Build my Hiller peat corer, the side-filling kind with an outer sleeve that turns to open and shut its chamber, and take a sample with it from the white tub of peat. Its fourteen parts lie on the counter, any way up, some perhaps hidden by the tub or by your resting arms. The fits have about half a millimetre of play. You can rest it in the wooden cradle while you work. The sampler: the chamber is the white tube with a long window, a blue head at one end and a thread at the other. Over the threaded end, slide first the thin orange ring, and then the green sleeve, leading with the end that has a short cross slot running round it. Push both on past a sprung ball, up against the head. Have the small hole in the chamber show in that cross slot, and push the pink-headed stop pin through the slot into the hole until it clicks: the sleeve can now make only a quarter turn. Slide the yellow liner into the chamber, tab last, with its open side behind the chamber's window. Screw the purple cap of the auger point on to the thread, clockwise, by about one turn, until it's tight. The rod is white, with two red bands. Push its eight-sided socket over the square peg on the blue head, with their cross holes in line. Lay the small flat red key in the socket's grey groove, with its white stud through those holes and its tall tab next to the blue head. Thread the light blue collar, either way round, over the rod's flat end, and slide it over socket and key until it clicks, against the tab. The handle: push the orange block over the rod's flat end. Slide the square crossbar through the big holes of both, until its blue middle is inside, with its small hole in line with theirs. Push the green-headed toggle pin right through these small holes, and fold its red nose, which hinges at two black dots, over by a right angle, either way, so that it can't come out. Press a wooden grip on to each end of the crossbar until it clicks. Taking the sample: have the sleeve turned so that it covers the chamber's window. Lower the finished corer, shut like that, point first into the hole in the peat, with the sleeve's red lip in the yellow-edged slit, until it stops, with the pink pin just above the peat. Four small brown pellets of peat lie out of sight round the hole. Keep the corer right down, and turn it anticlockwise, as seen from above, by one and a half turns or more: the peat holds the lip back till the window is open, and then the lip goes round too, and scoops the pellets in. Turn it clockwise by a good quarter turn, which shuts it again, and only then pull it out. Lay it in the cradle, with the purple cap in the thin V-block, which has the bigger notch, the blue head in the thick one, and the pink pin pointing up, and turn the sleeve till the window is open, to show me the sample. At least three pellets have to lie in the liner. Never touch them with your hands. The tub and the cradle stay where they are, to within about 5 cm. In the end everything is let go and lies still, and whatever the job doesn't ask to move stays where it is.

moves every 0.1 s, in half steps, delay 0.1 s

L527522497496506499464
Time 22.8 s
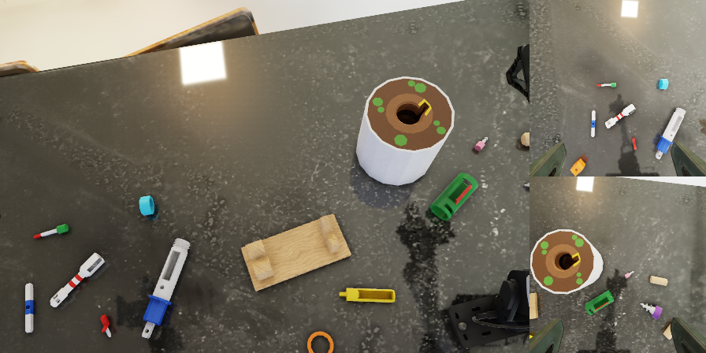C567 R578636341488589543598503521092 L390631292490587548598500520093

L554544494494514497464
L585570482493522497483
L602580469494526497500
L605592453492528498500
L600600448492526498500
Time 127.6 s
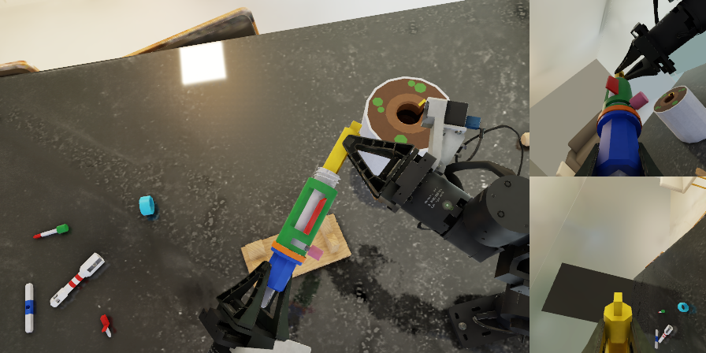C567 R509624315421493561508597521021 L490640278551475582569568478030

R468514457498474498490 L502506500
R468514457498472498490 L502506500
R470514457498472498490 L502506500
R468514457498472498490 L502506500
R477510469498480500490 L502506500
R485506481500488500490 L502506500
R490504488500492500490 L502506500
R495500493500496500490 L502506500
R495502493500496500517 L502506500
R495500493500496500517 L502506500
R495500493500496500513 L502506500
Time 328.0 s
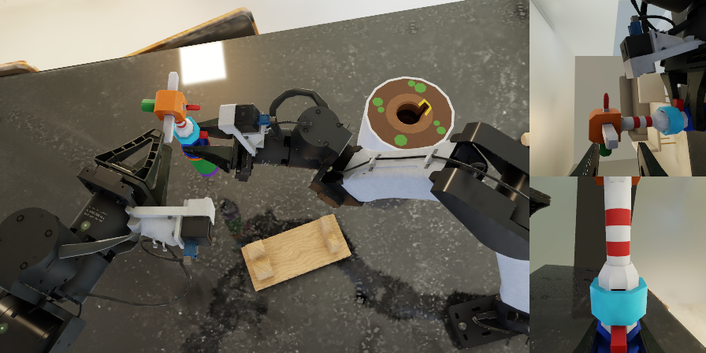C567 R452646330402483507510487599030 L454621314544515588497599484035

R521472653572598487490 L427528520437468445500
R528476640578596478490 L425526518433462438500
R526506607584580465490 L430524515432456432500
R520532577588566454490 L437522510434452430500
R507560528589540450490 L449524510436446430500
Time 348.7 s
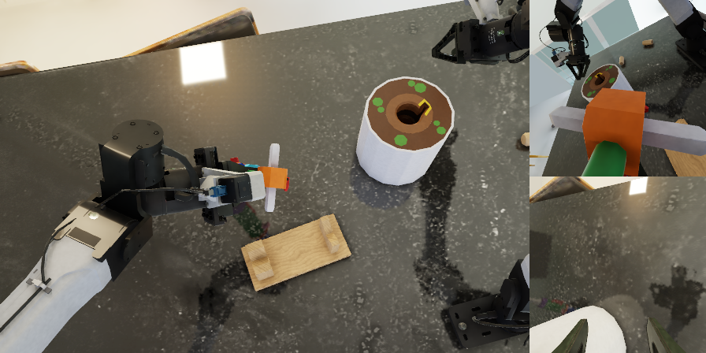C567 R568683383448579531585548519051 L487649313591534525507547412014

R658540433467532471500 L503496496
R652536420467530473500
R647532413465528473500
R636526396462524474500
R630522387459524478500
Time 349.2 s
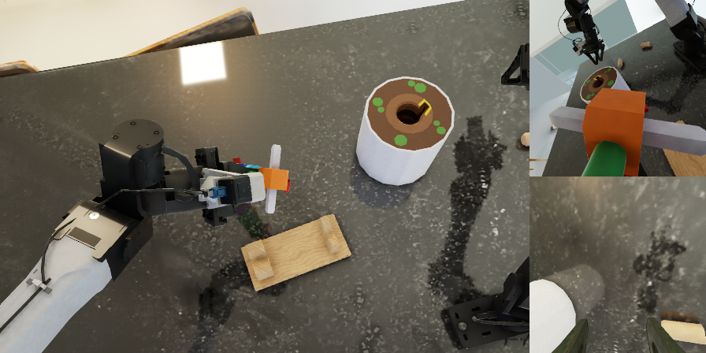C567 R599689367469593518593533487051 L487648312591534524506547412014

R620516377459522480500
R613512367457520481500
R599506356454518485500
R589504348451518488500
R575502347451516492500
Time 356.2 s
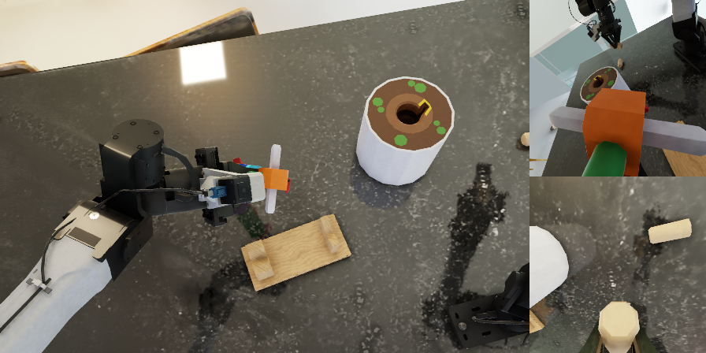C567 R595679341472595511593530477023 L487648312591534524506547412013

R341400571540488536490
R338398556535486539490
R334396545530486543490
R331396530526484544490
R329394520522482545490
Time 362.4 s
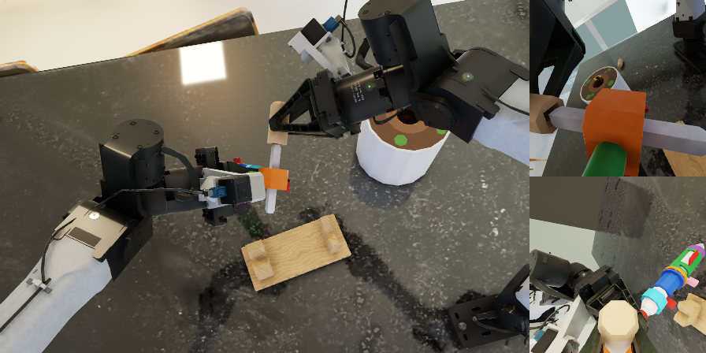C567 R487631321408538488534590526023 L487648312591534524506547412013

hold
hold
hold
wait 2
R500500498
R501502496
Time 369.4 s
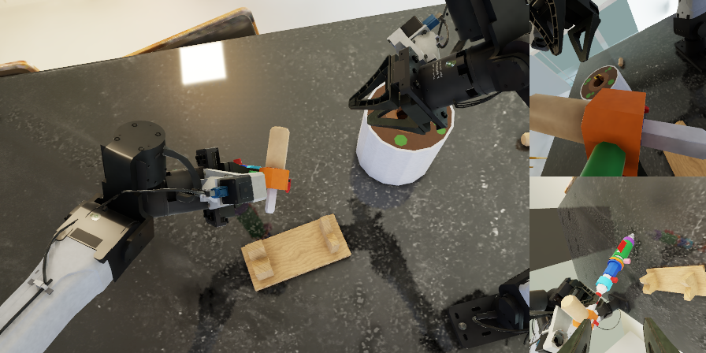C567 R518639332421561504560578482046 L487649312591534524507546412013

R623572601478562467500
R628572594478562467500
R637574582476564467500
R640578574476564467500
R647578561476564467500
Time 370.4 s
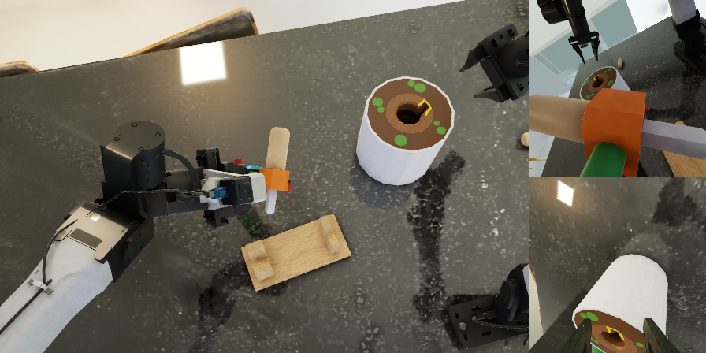C567 R571671362465591523542537417046 L488648312591534524506546412013

R664592475465562469500
R662594462463562468500
R650590454465556471500
R636584449468552473500
R598584456475536481500
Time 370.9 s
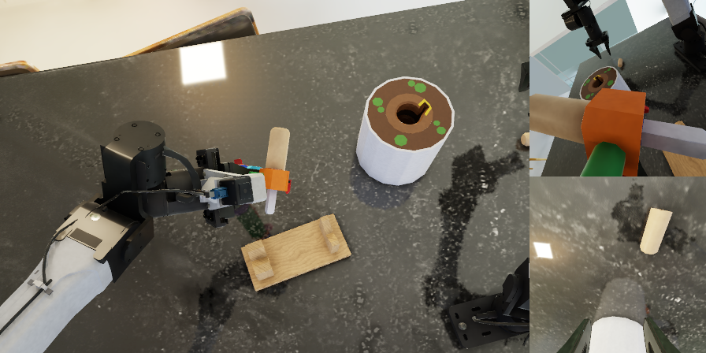C567 R601688360488599512513513402046 L488648312591534524506546412013

R566584464483526484500
R534560472487514491500
R521536474489510494500
R518518481493508495500
R518516483495508495500
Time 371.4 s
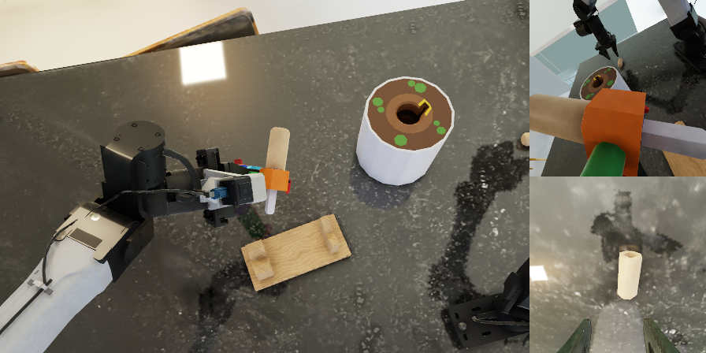C567 R610698357494600506503506400046 L488648312591534524506546412013

R518516483494508497500
R516516481493508497500
R513512484494506497500
R506508489
R503506494
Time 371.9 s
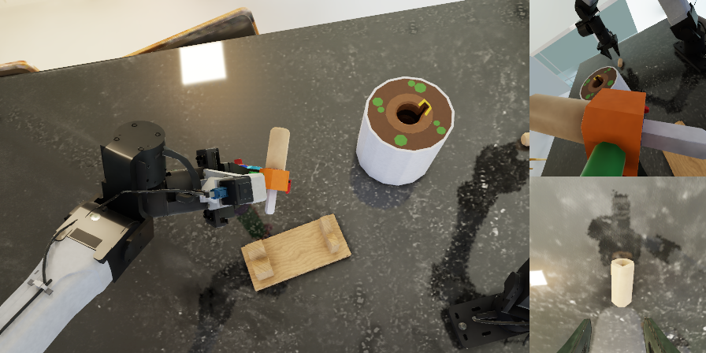C567 R612700355496600504500504400046 L488648312591534524506546412013

hold
hold
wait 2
R500510500500500488500
R500520500501500474500
R497524495499502463500
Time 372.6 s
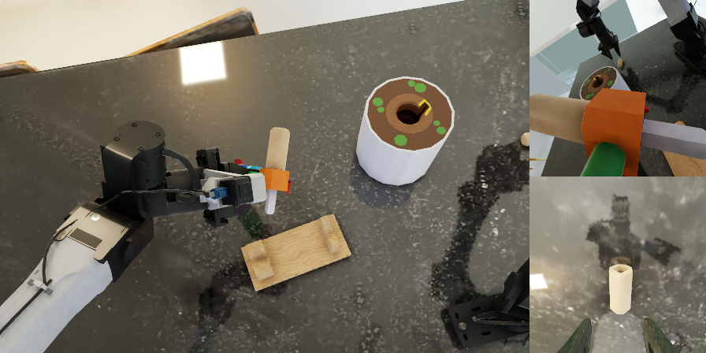C567 R613702355500600504499504400046 L488648312591534524506546412013

R494518497500500459500
R498510500501502455500
R504504501503502454500
R510502502505502466500
R512500500504502478500
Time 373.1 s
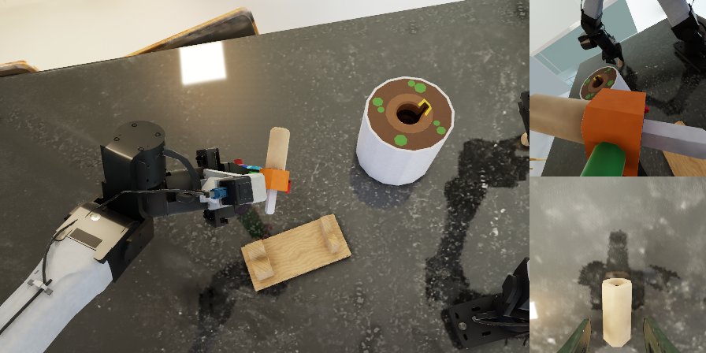C567 R613710354523597503500503400046 L488648312591534524506546412013

R514500503502502488500
R506496503502500492500
R503502505
R504508503
R506512501
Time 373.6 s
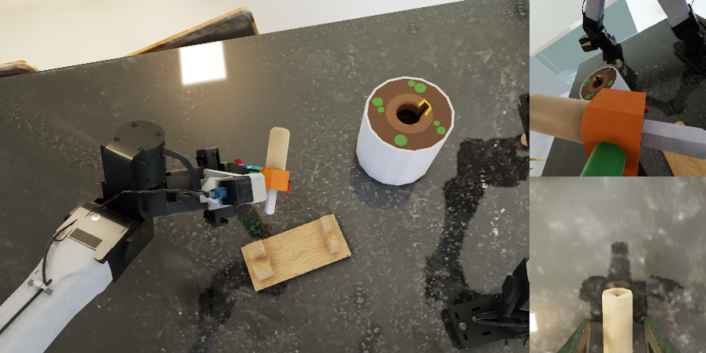C567 R615711355530595504499505400046 L488648312591534524506546412013

R506512499
R506508499
R504502499
hold
hold
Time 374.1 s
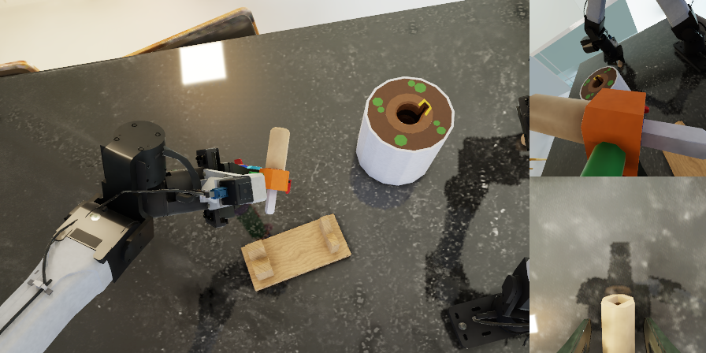C567 R616713355530595504499505400046 L488648312591534524506546412013

hold
R502498500498496498460
R502498500498496500460
R500498500500498500478
R500498500500498500478
R500498500500498500478
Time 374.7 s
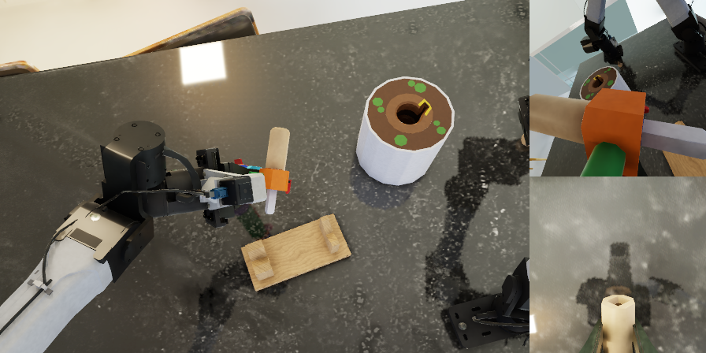C567 R616713355531595504499505400023 L488648312591534524506546412013

hold
hold
hold
hold
R500462502
R502426502502498498490
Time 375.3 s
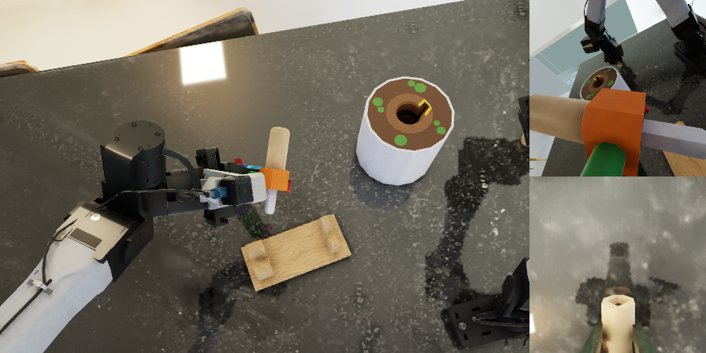C567 R616713354530595504500504400023 L488648312591534524506546412013

R511372527524484490490
R523326561554470482490
R480322573561456477490
R428346567554446474490
R375394545537442477490
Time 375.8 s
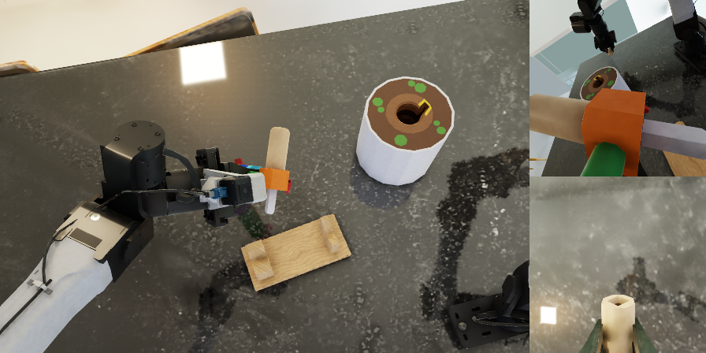C567 R616688361536589529515525404023 L488648312591534524506546412013

R349420534530444479490
R346422517532450484490
R346418507535454486490
R345418490536456491490
R347422478536458495490
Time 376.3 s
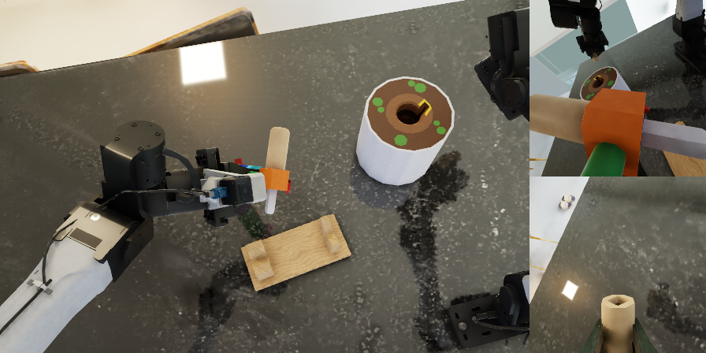C567 R583672367527574561553542426023 L488648312591534524506546412013

R351426461533460498490
R353426451534462505490
R358428436533462508490
R364428425534462515490
R373430410531462518490
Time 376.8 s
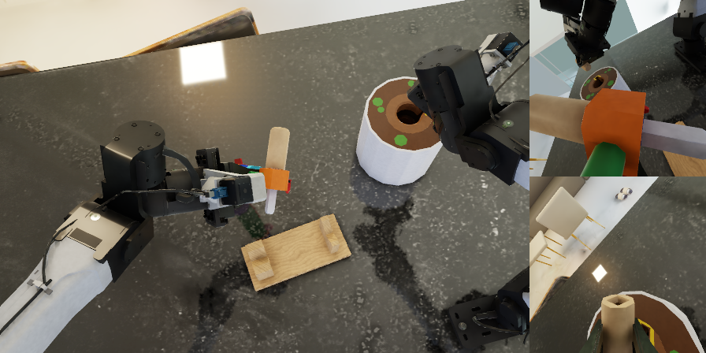C567 R549659358503558581573554459023 L488648312591534524506546412013

R381432401528462522490
R391434389525462527490
R399438380523462531490
R411438369518462534490
R421440362515460536490
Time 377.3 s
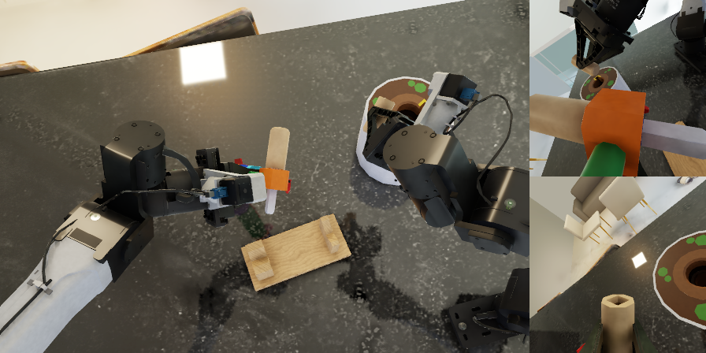C567 R522646335468541586573569495023 L488648312591534524506546412013

R436442357511458539490
R447446353506458540490
R458452347500456541490
R465456342496454542490
R470466341490454541490
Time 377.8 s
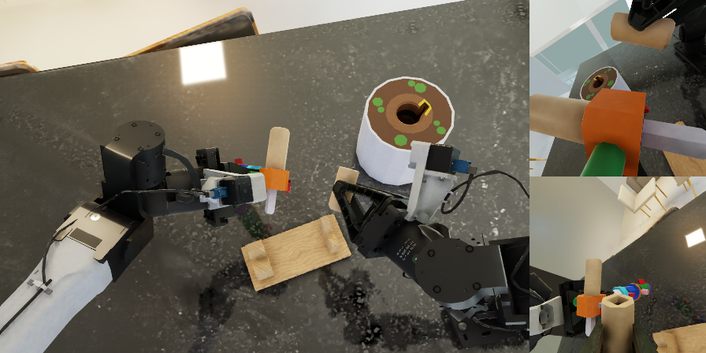C567 R506634301432522570550584522023 L488648312591534524506546412013

R467476343486452540490
R436514402487470524490
R404550459492484509490
R396576512497496495490
R399592539501498486490
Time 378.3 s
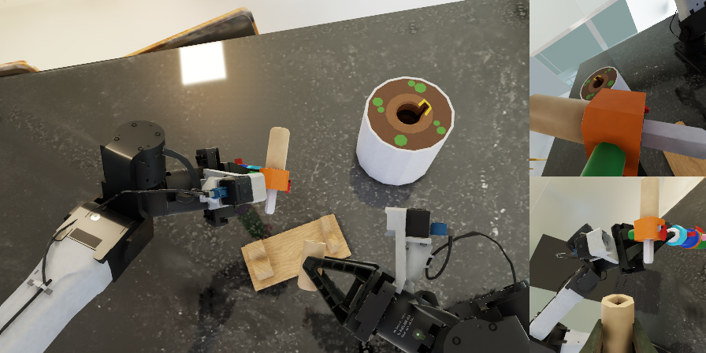C567 R493632280416508553525594525023 L488648312591534524506546412013

R431558550500496492490
R452532546501492494490
R473510521500488498490
R482504499500486498490
R487502485500486498490
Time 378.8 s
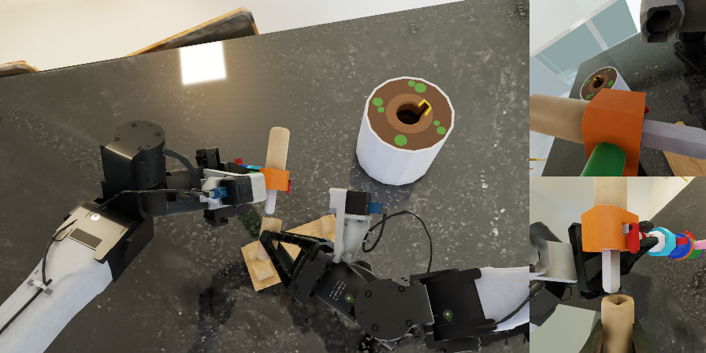C567 R482644291419512557531592524023 L488648312591534524506546412013

R491500486500490500490
R492500490500492500490
R492500490500492500490
R493502493
R495502495
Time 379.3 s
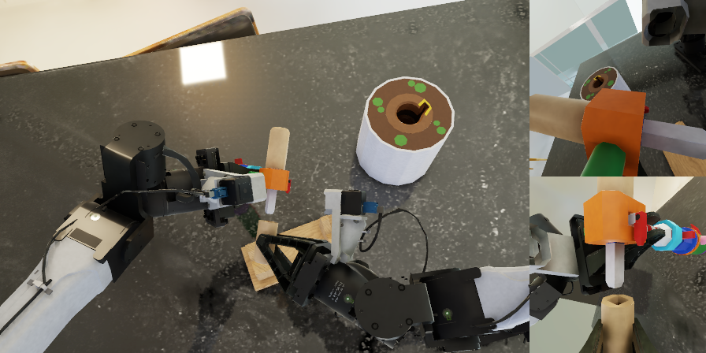C567 R481644290416512553530592526023 L488648312591534524506546412013

hold
hold
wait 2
R503496505498502502490
R507492507
R506490509
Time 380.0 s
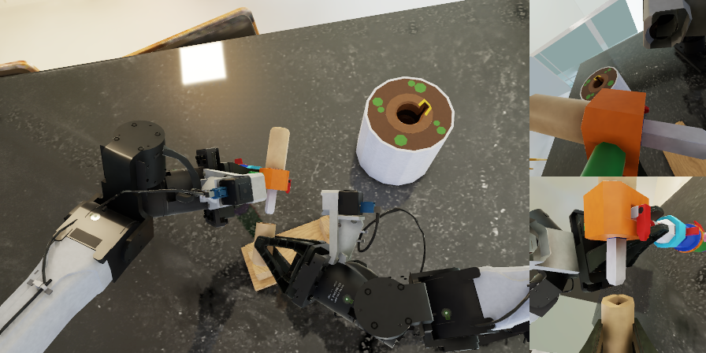C567 R480644290416513552530592526023 L488648312591534524506546412013

R508488512
R507484507
R506484503
R506482501497498506490
R506482501497498506490
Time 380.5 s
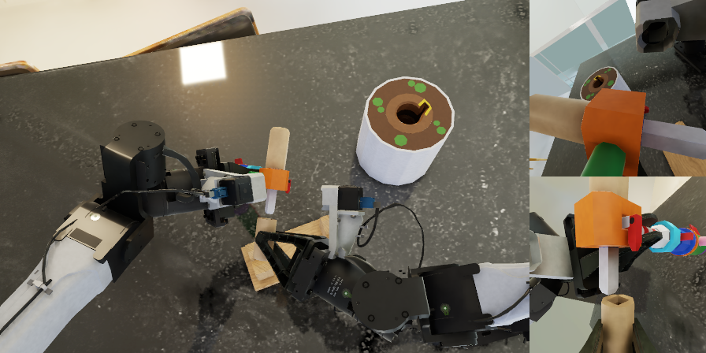C567 R481645291416514553531591526023 L488648312591534524506546412013

R506482499497500506490
R506482499
R504486499
R502488498
R500492498
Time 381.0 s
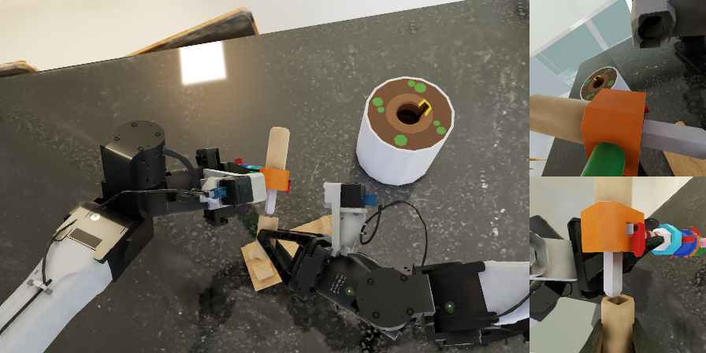C567 R481643292416513552530592525023 L488648312591534524506546412013

R500494498
R498494498
R498494498
R500494500
R500494502
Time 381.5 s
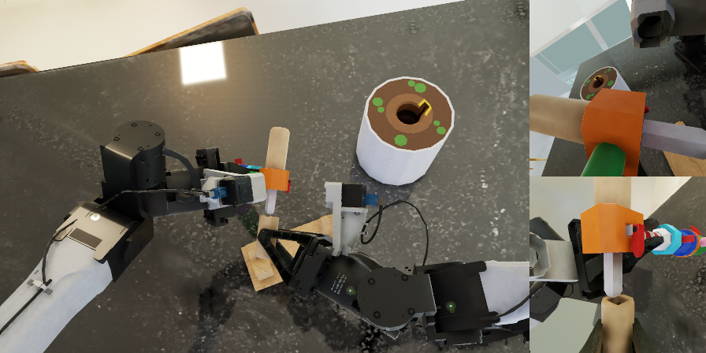C567 R482643292416513552530592524023 L488648312591534524506546412013

R500494502
R500494500
R498494500
R500494500
R498494500
R500496500
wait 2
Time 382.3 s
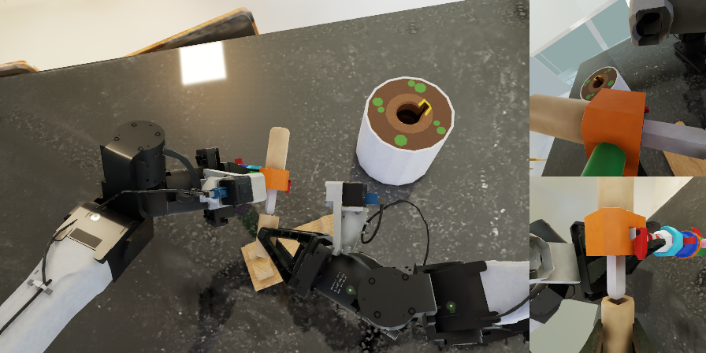C567 R482642292416513553529592524023 L488648312591534524506546412013

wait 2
R498498500
R500498502
R500498502
R499498504
R499498504
R499498504
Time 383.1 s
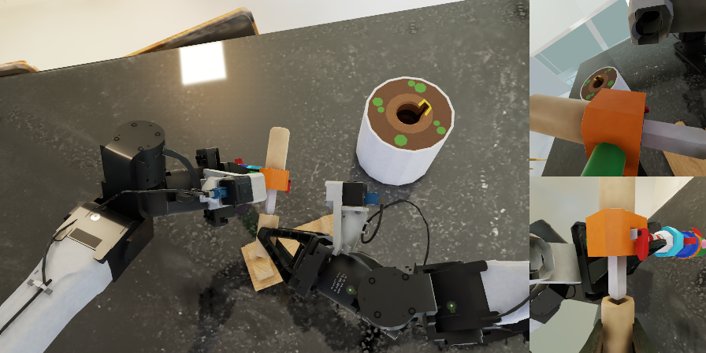C567 R482642292416513553529592524023 L488648312591534524506546412013

hold
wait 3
R500500502
R500500498
R500500500
R500500502
